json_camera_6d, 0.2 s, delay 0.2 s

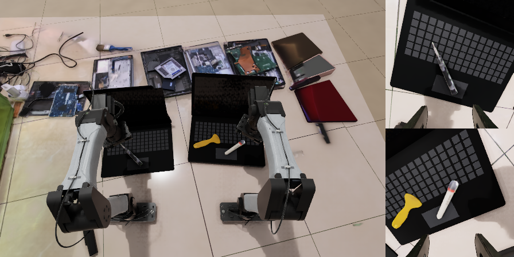R 218 22 814, 4 29 95, 86 48 -18, 51. L -281 45 813, -1 29 96, 89 -43 14, 51. Camera 904, -1 -47 -88
{"right": {"position": [0.218, 0.022, 0.814], "rotation": [0.516, -0.824, 0.233, 0.856, 0.484, -0.185], "gripper": 0.051}, "left": {"position": [-0.281, 0.045, 0.813], "rotation": [-0.449, -0.858, 0.251, 0.893, -0.427, 0.141], "gripper": 0.051}}

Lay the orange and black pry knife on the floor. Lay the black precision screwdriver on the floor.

{"right": {"position": [0.207, 0.042, 0.859], "rotation": [0.695, -0.674, 0.251, 0.718, 0.631, -0.293], "gripper": 0.050}, "left": {"position": [-0.277, 0.074, 0.855], "rotation": [-0.613, -0.736, 0.289, 0.790, -0.561, 0.247], "gripper": 0.050}}
